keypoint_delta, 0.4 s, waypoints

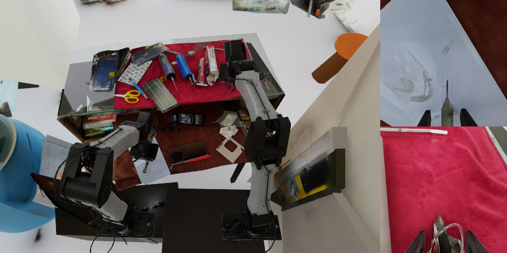R 169 656 659, 11 74 67, 98 2 -17, 47. L -179 847 367, 2 100 5, 98 -1 -20, 34. Camera 879, 0 85 52, 100 0 0

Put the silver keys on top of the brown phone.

R521458485548507486458505502 L495465468523494508520499528
